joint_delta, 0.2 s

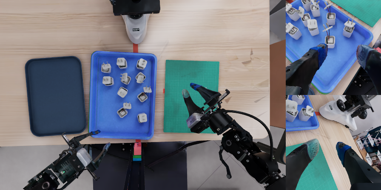R joints 8 65 -56 90 9 -13 21, 296 -164 168, 75 56 -35, 62 -43 66, 30. L joints 14 -79 56 114 -33 2 -19, 153 107 163, 48 -71 -52, -82 -57 1, 43. Camera 298 -14 724, -3 -2 -100, -4 -100 2

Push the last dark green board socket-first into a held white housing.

done
